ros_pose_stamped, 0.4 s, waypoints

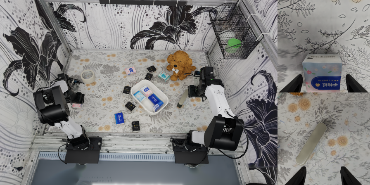R 276 -343 137, 35 -5 -94, -1 -100 5, 57. L 265 398 27, 13 -1 -99, -6 -100 1, 71. Camera -191 -4 940, 50 0 -86, 1 -100 1
right_pose: {position: {x: 0.2760, y: -0.3433, z: 0.1371}, orientation: {x: 0.984, y: 0.000, z: 0.177, w: 0.026}}
right_gripper: {position: 0.0571}
left_pose: {position: {x: 0.2649, y: 0.3977, z: 0.0269}, orientation: {x: 0.997, y: -0.031, z: 0.064, w: 0.005}}
left_gripper: {position: 0.0714}

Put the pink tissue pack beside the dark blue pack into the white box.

right_pose: {position: {x: 0.2752, y: -0.3431, z: 0.1366}, orientation: {x: 0.984, y: -0.004, z: 0.176, w: 0.028}}
right_gripper: {position: 0.0572}
left_pose: {position: {x: 0.2639, y: 0.3983, z: 0.0248}, orientation: {x: 0.998, y: -0.027, z: 0.063, w: 0.004}}
left_gripper: {position: 0.0712}
